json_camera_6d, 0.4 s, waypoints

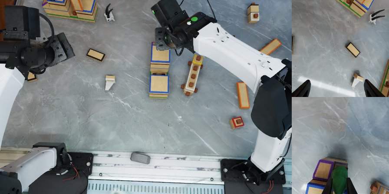R 69 -191 780, -10 -18 98, 99 -12 8, 19. L -258 -126 686, 2 -20 98, 92 -38 -9, 81. Camera 792, 1 -32 -95
{"right": {"position": [0.069, -0.191, 0.780], "rotation": [-0.099, -0.977, -0.191, 0.990, -0.115, 0.077], "gripper": 0.019}, "left": {"position": [-0.258, -0.126, 0.686], "rotation": [-0.390, -0.903, -0.179, 0.921, -0.379, -0.093], "gripper": 0.081}}

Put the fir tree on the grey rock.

{"right": {"position": [0.069, -0.189, 0.787], "rotation": [-0.100, -0.977, -0.187, 0.991, -0.115, 0.075], "gripper": 0.000}, "left": {"position": [-0.258, -0.126, 0.685], "rotation": [-0.389, -0.904, -0.178, 0.921, -0.379, -0.093], "gripper": 0.081}}
